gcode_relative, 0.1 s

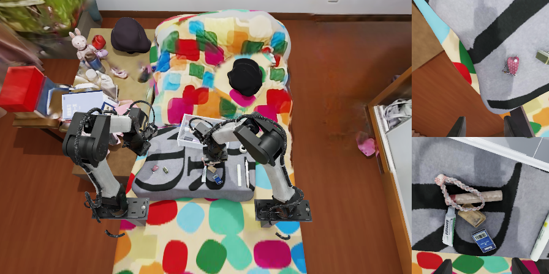R 233 -55 105, 0 -2 -100, 13 -99 2, 53. L 259 277 134, -1 1 -100, -58 -82 0, 34. Camera -188 -24 1132, 47 1 -88, 1 -100 -1

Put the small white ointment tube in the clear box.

T1 G91 G1 X-8.2 Y7.1 Z-7.8 A-0.2 B-0.2 C-1.2 S53.5
T2 G91 G1 X0.0 Y0.0 Z0.0 A0.0 B0.0 C0.0 S32.4
